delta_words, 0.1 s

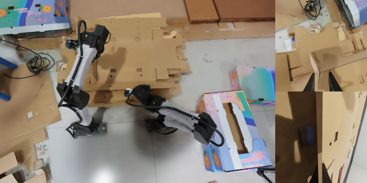R 54 890 381, -11 60 79, -2 -80 60, 3. L -274 728 498, -60 73 31, 18 -25 95, 22. Camera 1017, 3 93 36, 100 -3 0

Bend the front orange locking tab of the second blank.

R close 3 L right 23 up 20 near 20 tipaway 3 cw 9 tipleft 2 open 1
